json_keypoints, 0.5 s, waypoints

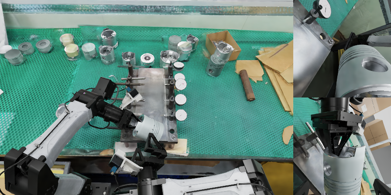R 122 60 275, 97 12 -21, 24 -46 85, 95. L 208 79 239, -15 -85 -50, -57 -34 75, 12. Camera -82 47 857, 56 1 -83, 2 -100 0
{"right": {"points": [5.4, 46.4, 300.3, 108.4, 86.9, 226.5, 135.6, 34.0, 324.4]}, "left": {"points": [226.2, 181.3, 299.7, 199.0, 73.8, 251.2, 217.1, 84.7, 227.3]}}

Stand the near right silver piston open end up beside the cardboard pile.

{"right": {"points": [42.3, 56.7, 292.7, 148.9, 86.1, 219.0, 170.4, 30.5, 316.8]}, "left": {"points": [226.2, 181.2, 299.8, 202.4, 75.6, 247.0, 213.7, 82.4, 232.0]}}
